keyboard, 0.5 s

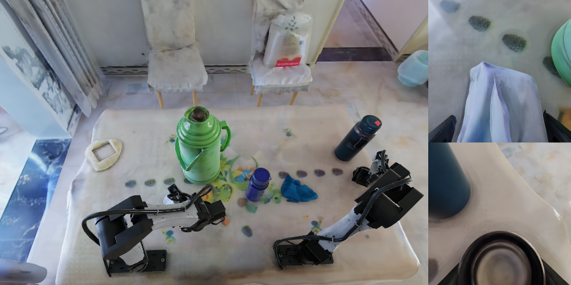R 663 944 449, 26 74 62, 92 1 -39, 70. L -122 922 306, -42 73 54, 79 -1 62, 92. Camera 970, 1 84 55, 100 -1 0

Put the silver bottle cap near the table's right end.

R> x24
